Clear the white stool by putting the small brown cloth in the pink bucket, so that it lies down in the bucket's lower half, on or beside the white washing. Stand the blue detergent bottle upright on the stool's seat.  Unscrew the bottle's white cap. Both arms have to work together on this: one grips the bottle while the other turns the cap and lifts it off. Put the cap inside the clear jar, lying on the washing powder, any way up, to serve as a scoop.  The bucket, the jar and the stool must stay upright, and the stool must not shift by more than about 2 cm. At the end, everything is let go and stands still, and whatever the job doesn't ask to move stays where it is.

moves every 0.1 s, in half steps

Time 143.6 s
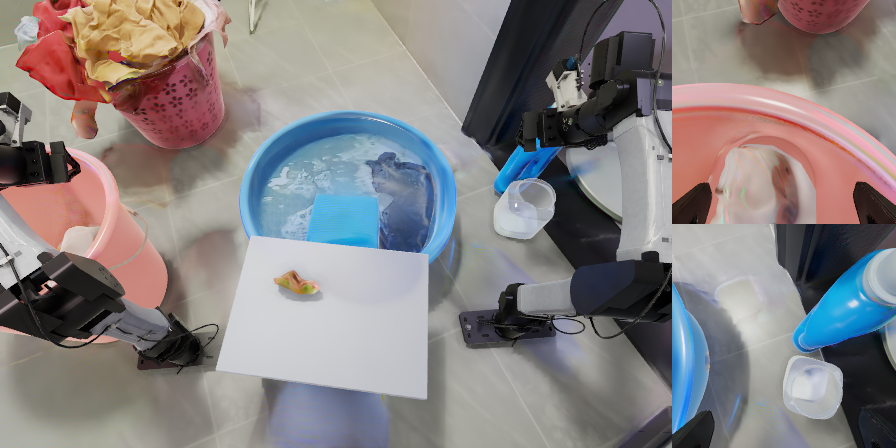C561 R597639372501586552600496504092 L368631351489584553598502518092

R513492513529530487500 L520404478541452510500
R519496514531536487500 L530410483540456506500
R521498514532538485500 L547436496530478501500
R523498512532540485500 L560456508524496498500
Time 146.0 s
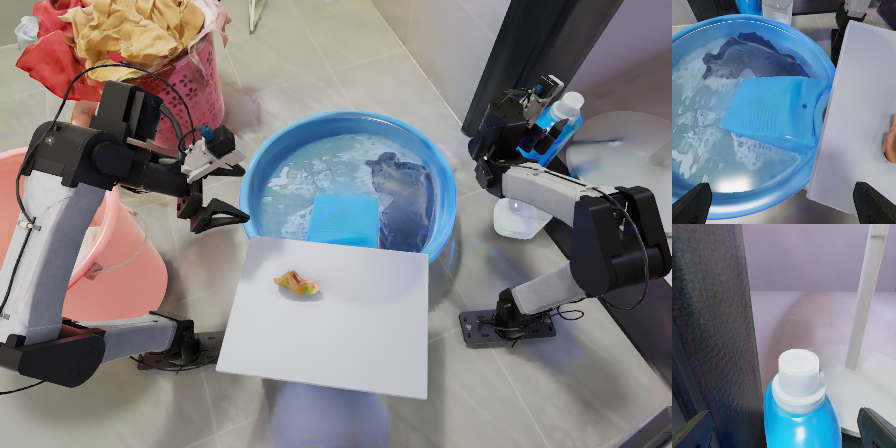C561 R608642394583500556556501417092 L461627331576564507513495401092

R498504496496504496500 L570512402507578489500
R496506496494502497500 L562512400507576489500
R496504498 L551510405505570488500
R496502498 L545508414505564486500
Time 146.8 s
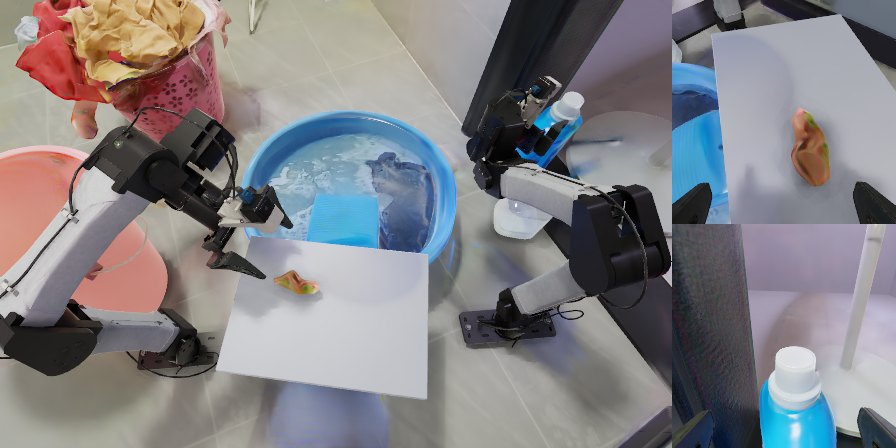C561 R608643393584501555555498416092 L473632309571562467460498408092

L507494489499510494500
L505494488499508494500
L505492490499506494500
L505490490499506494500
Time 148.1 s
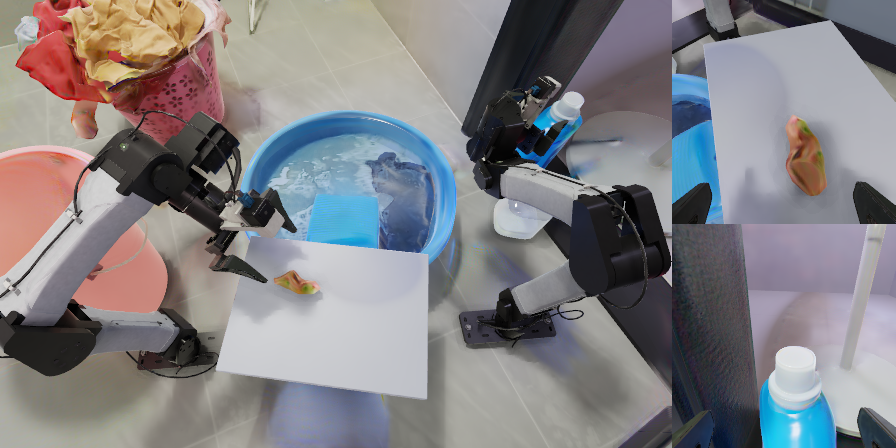C561 R609643393584501554554498416092 L475633307572559464456499410092

R562522526500508500494 L499538466500500502494
R577528538500510500494 L508542463500498502494
R574522545500504500486 L521544468497496506489
R567506551502498500488 L529544475493492509492
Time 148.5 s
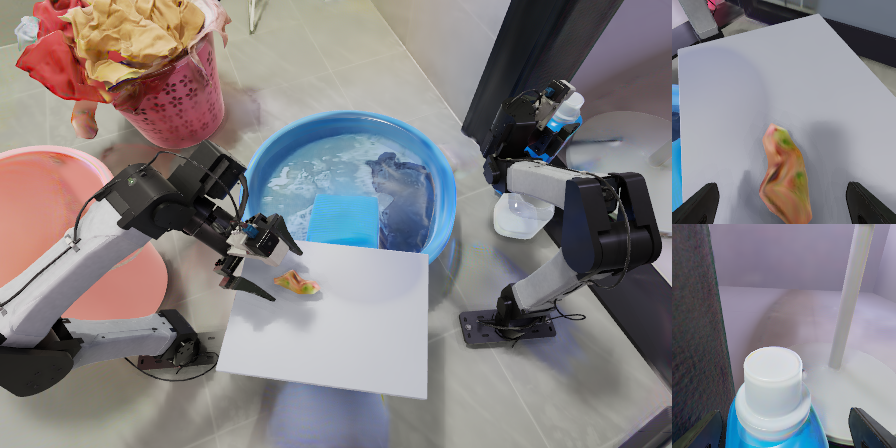C561 R621649396588502547547495412079 L478639300573557463452504412081

R548486549506494501492 L523536486493490511495
R534480543508494501500 L515530493491488513500
R517482534506494501500 L506518501495488510500
R512486525506496501500 L500510504497490508500
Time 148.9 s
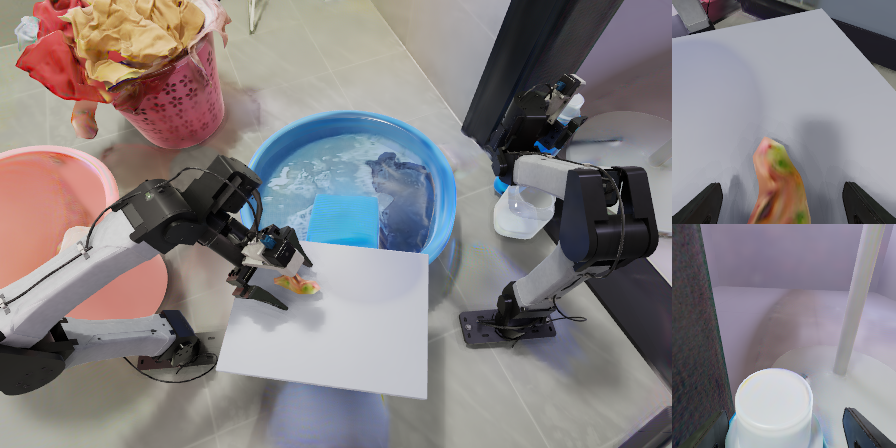C561 R625648400587502549549496413074 L481643298572558462454499411079

R508486521506496501500 L497504506499492506460
R508488519 L497502506502494504460
R508488517 L497502506502494504460
R508488517 L497502506502496504460
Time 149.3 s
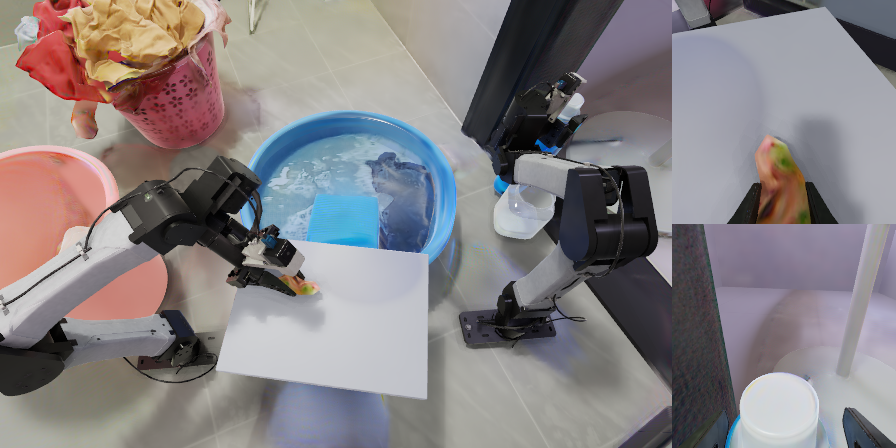C561 R626648401587502549549497413074 L481643298572559463455499411021

R507490513 L500502504502496502472
R503492508 L500504504502496504487
R502496504 L500504504502498504487
L500504504502498502487
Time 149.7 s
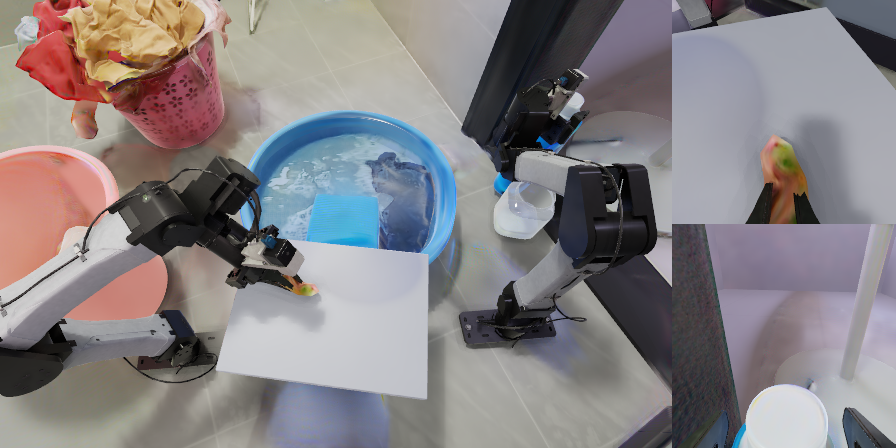C561 R626647402587501550550498413074 L481643298572559464456499410014

L500504504
L500504504
L500502504
L500502504
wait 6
R500496498500500500481 L499484506500496502490
R502494498500500500481 L499466510500492502490
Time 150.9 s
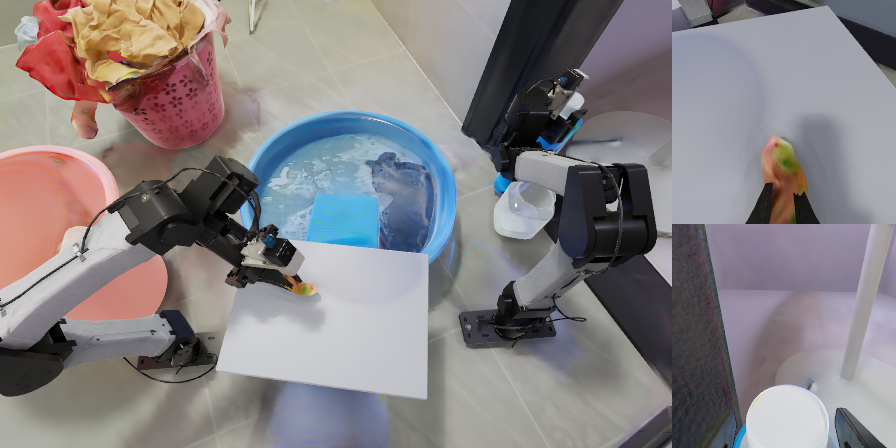C561 R626647402587501550550498413060 L480643299571561465457498410014

R502494498500500500460 L500446524500480502490
R500496498500500500460 L501426536500470498490
R498496498500500500460 L497416552500456498490
R500496498500500500460 L494416566498444500490
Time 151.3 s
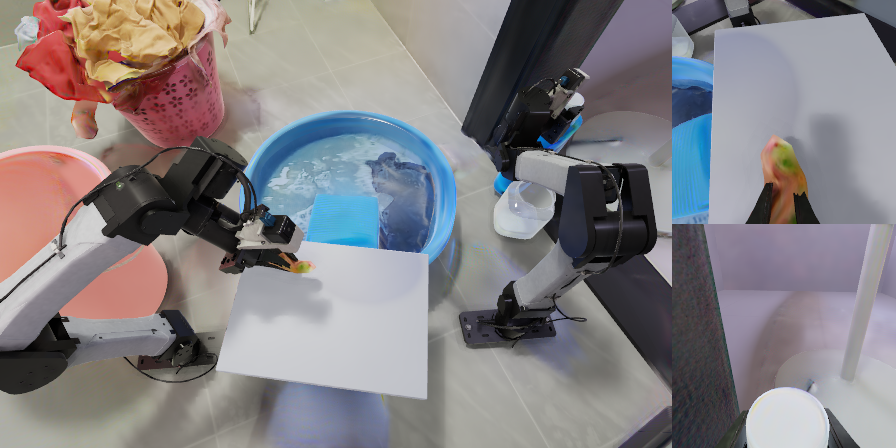C561 R627647402587501550550498413043 L479634306574565481474501403014

R500496498500500500460 L482428579496436502490
R500496498 L471436588494432501490
R499484506 L455446596494430499490
R499472514 L444450599494432497490
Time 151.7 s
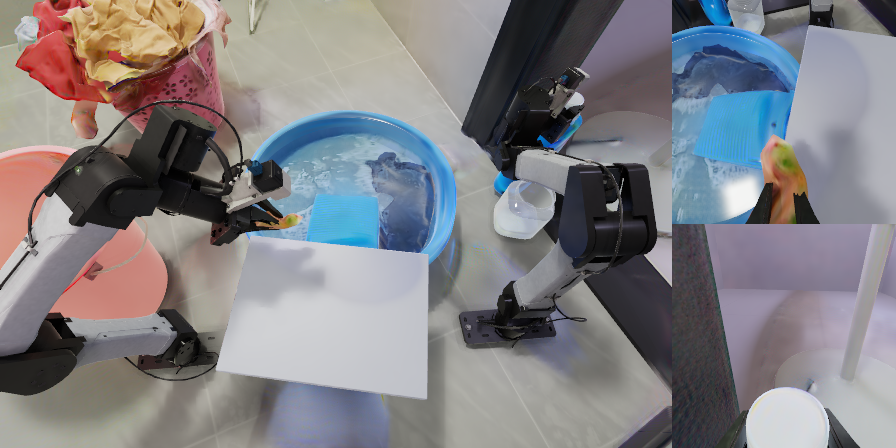C561 R627647403587502550550498413043 L473627322572568510512501401013

R498446520 L430456598494432495490
R497422526 L423456593496434496490
R497386526508500497490 L415458584499436494490
R498350524514502497490 L410458578501436494490
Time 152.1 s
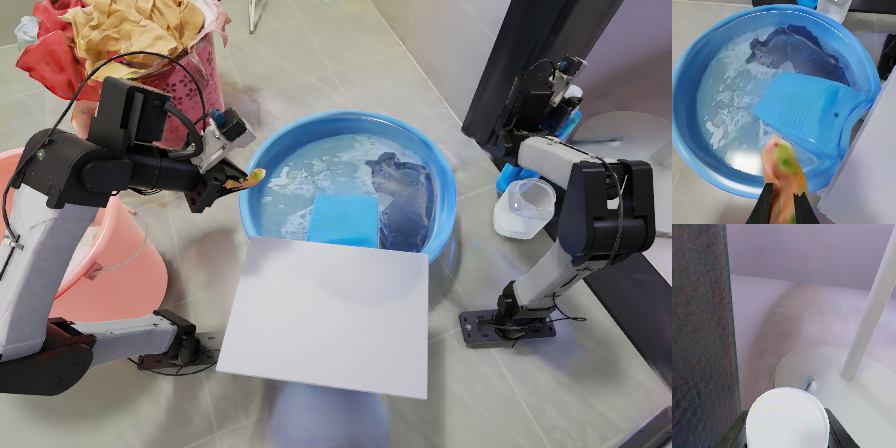C561 R626646407586508551551489415043 L460623337563570533546500411013

R499304512524502496490 L403462567499436494490
R500272502530504497490 L399462563501436494490
R496260483532502497490 L394464554501436494490
R494260463530502499490 L391466546501438494490
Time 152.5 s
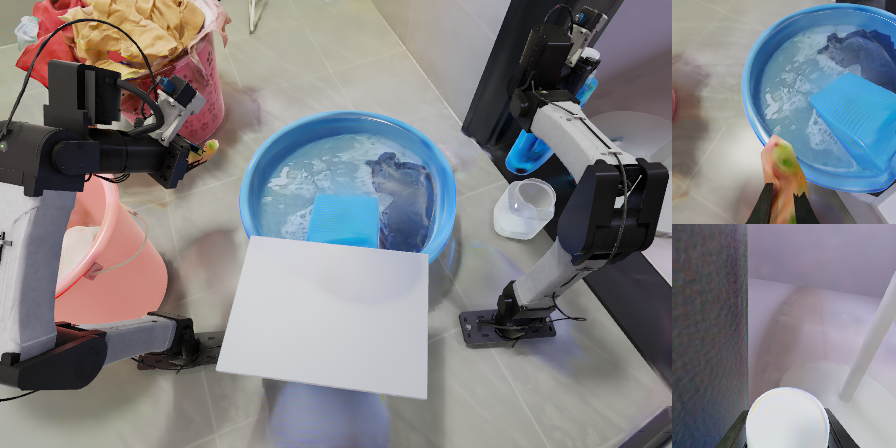C561 R626624412585510551552486416043 L439620350541572556580501440013

R482270442530500501490 L388470535503438494490
R471272427530498503490 L387470527503438494490
R442286416534492505490 L384472515503436494490
R418296412538484506490 L383472509505436494490
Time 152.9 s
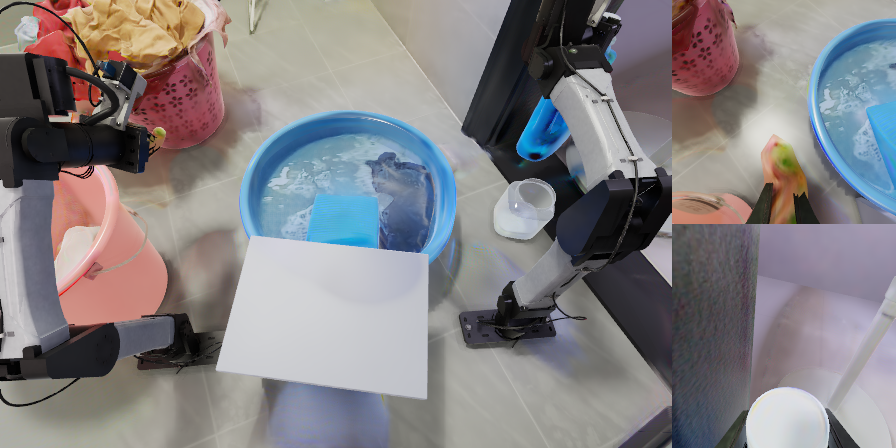C561 R620605409582514555557482420043 L418618355517573566597501474013

R396322414539478508490 L382476497505436494490
R386340413537474510490 L383478489505436494490
R378356414535470509490 L386480479505436494490
R378366416535466509490 L386482471505436494490
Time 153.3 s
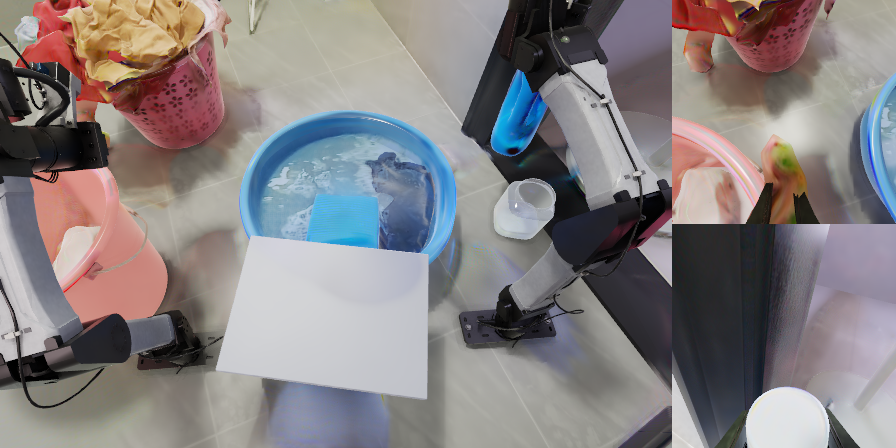C561 R595595407568516572574485434043 L396618352491574566599501512013

R380372410535466509490 L389484461504436496490
R386378407531466509490 L392486453504436496490
R393382397529464511490 L399494444503436494490
R402382392529464513490 L404500436503438494490
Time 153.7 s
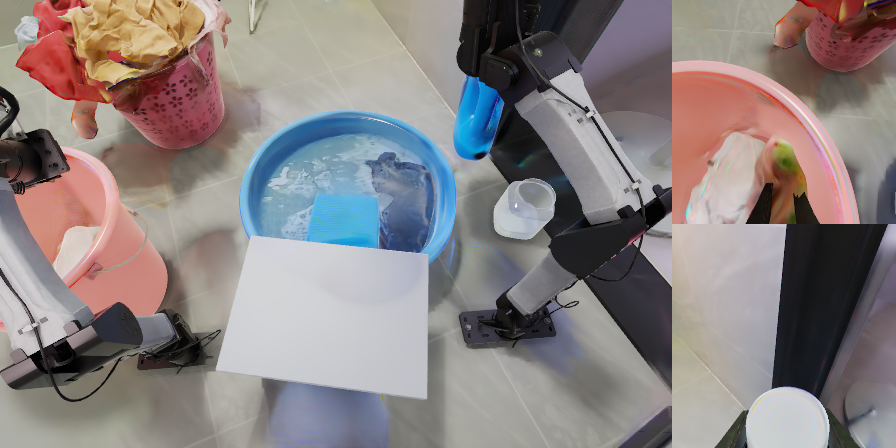C561 R567591401545515588589487456043 L376619343467576556587502549013

R411384383527464515490 L415518427497440490490
R417384379527464517490 L424536418492444483490
R424388374524462518490 L439554422486452479490
R432392375524462520490 L450560431484460476490
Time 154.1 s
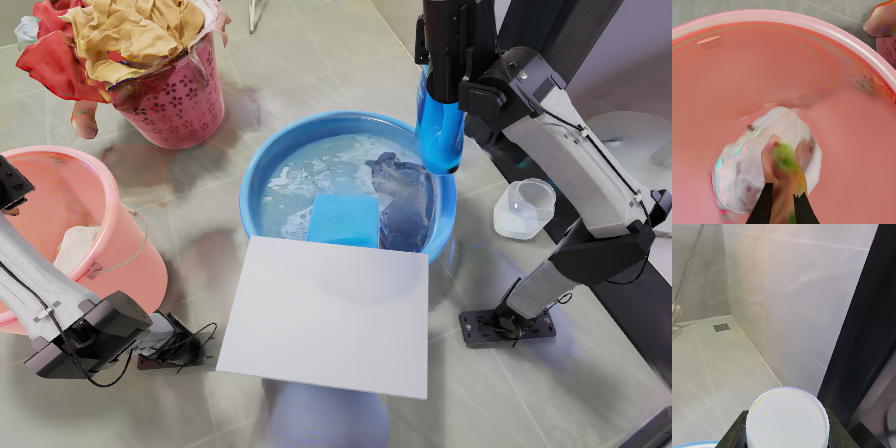C561 R541587389519515597598487483043 L363624329456582536566502575013

R440396370522462522490 L468550453490472479490
R446400370520460522490 L481536468494482483490
R453402365518460522490 L493520487501492490490
R459406365516458524490 L500510498503498494490
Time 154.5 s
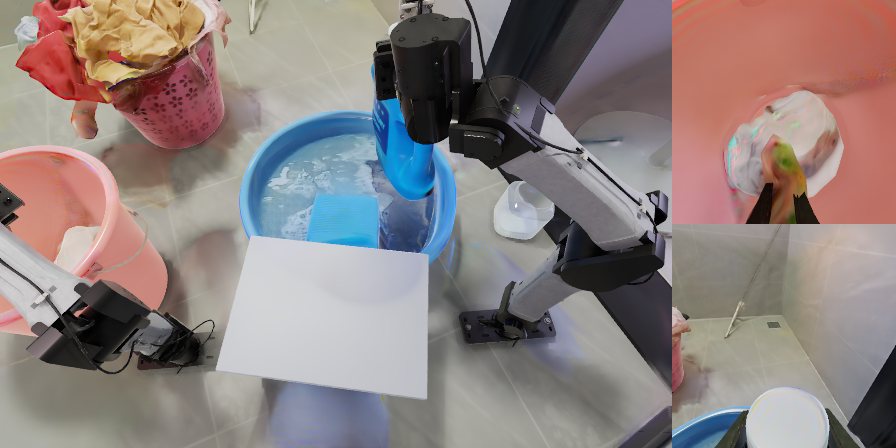C561 R519585371491514599599489511043 L359630322458587526557503582013

R467408362514458523490 L504506504505500494490
R475410363512458523490 L505504507504500496490
R483412362510458525490 L505504507507502495490
R489412364508458525490 L505504507507502495490
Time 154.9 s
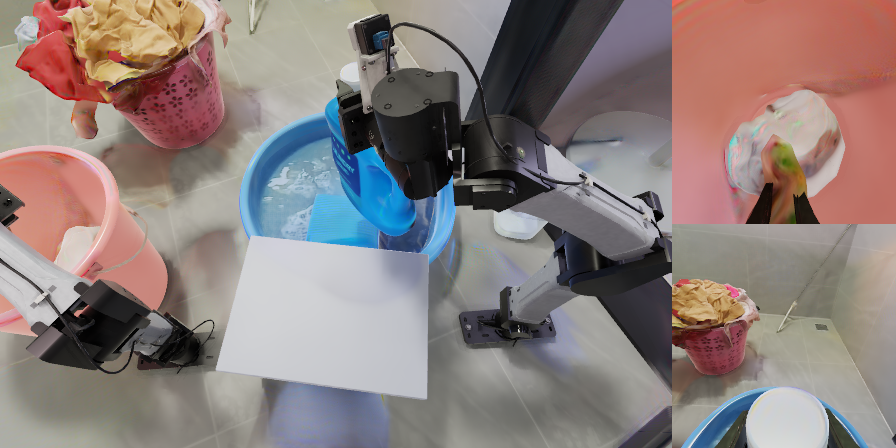C561 R502584348463515591591489539043 L358630322459587525557503582013

R497416365505456527490 L505502509506502497490
R501418365505456527490 L505500509504502496490
R507424364503456526490 L503498506
R513428365501456526490 L504498504
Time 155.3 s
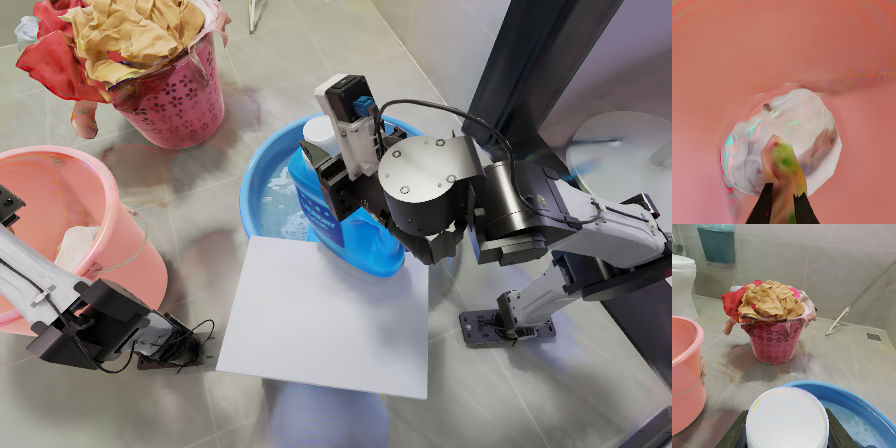C561 R491583323437514577576491564043 L359631323460588527557501582013

R521436369500458522490 L502498504
R524444376500460522490
R530448396500466520490
R534450417498472520490
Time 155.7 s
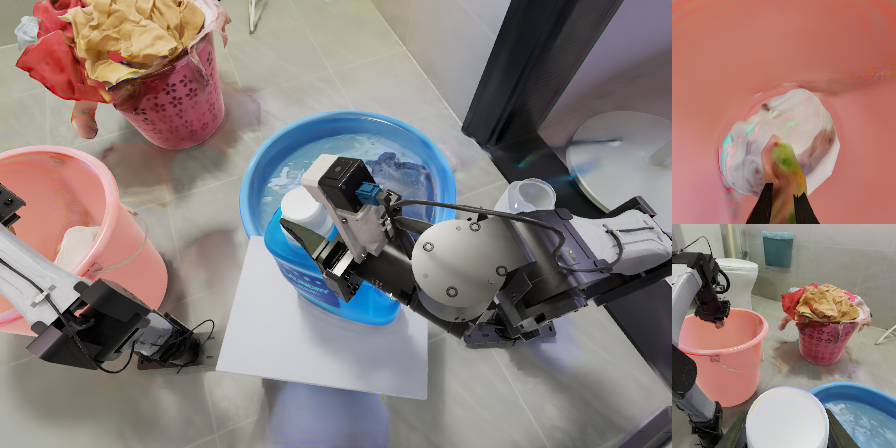C561 R486583299420514558558492581043 L359631323461588527557500582013

R541448450498482518490
R545442474498488520490
R547442496498496518490
R547440511496500518490
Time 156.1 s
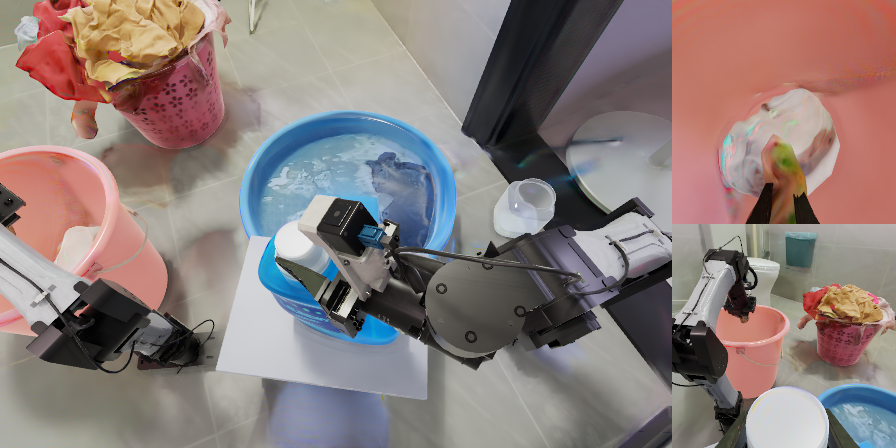C561 R485584292415514551551492586043 L359631323461588527557500582013

R549440517496502518490
R549440517496502520490
R549440517496502520490
R549440517496502518490
R546444519496504518490
